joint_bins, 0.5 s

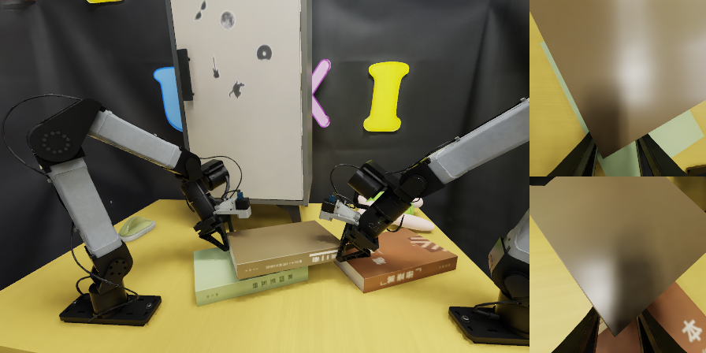R joints 58 75 35 -15 -10 -12, 142 -116 70, 16 58 -80, 96 -28 -1, 46. L joints -38 81 47 -42 25 54, 169 177 78, -8 -48 -88, -99 10 4, 45. Camera -411 -2 414, 96 12 -26, 11 -99 -5

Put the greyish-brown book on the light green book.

146 155 151 136 140 142 122 158 109 114 107 138 159 121
